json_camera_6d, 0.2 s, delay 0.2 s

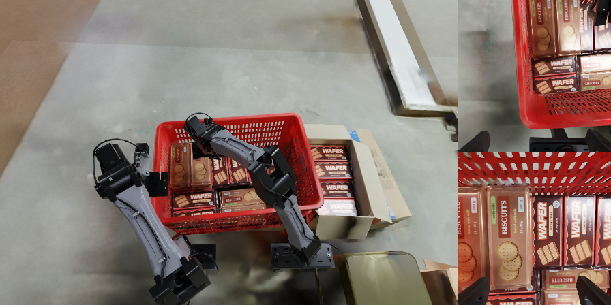R -76 -4 1011, -4 13 99, 100 -7 5, 83. L -241 97 765, 0 13 99, 100 -3 1, 92. Camera 1480, 0 -48 -88
{"right": {"position": [-0.076, -0.004, 1.011], "rotation": [-0.073, -0.989, 0.127, 0.996, -0.067, 0.054], "gripper": 0.083}, "left": {"position": [-0.241, 0.097, 0.765], "rotation": [-0.030, -0.992, 0.125, 1.000, -0.029, 0.005], "gripper": 0.092}}

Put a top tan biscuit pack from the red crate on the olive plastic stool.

{"right": {"position": [-0.113, 0.006, 1.057], "rotation": [-0.082, -0.986, 0.145, 0.997, -0.079, 0.026], "gripper": 0.082}, "left": {"position": [-0.241, 0.097, 0.765], "rotation": [-0.030, -0.992, 0.125, 1.000, -0.029, 0.005], "gripper": 0.092}}
